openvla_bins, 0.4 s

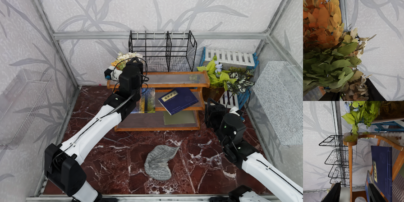R 252 14 759, -12 -69 71, 2 72 70, 44. L -69 -158 732, -2 -75 66, 7 -66 -74, 39. Camera 885, 0 -64 -77

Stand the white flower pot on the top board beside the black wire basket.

128 128 128 128 128 128 123 128 128 128 127 128 128 139
